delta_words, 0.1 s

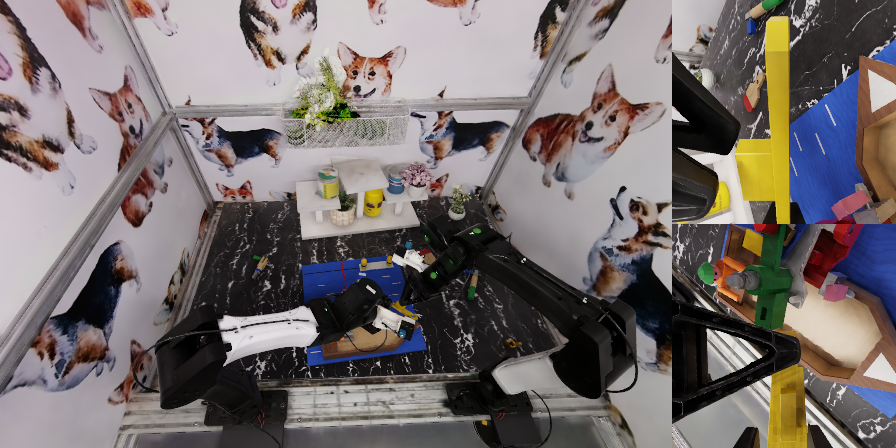R 168 671 338, -54 82 -16, 70 55 46, 23. L 126 706 349, 66 57 48, -25 78 -58, 4. Camera 863, -1 75 66, 100 2 0

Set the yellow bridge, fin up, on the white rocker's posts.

R left 4 down 10 near 1 tipaway 1 open 1 L left 1 tipaway 0 close 4
